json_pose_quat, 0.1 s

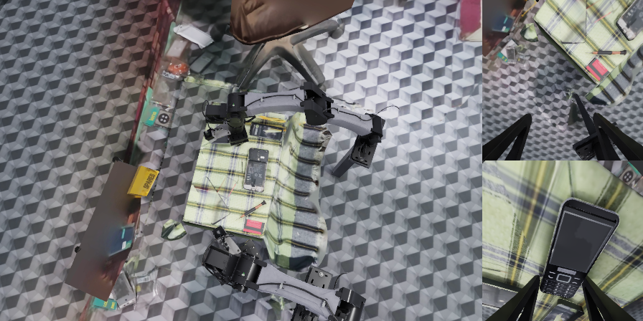R 463 -118 16, 0 5 -100, 63 -77 -4, 63. L 286 295 162, 20 -14 -97, -58 -82 0, 92. Camera 249 327 1296, 12 -27 -95, -92 -40 0
{"right": {"position": [0.463, -0.118, 0.016], "rotation": [0.026, -0.941, -0.336, -0.008], "gripper": 0.063}, "left": {"position": [0.286, 0.295, 0.162], "rotation": [0.038, 0.946, -0.300, 0.116], "gripper": 0.092}}

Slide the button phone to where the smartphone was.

{"right": {"position": [0.450, -0.082, 0.017], "rotation": [0.034, -0.953, -0.300, -0.013], "gripper": 0.062}}
